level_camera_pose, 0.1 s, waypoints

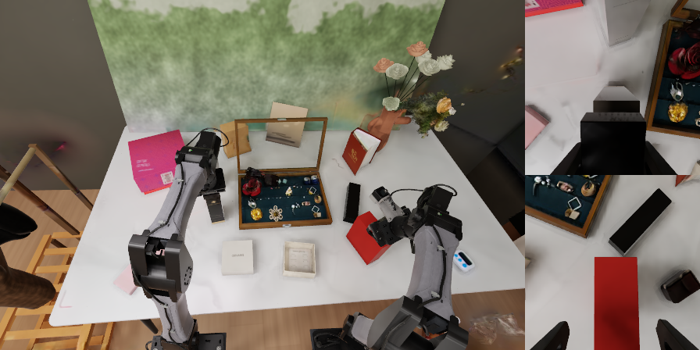R 375 687 366, -11 86 50, 89 -14 43, 77. L -155 678 484, -7 94 33, 97 -1 24, 50. Camera 879, 2 78 63, 100 -2 0
R594672342489586550589486543077 L461669371493594533597499524050

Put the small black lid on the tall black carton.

R594672342489586550590486542077 L461669372493594533597499525047
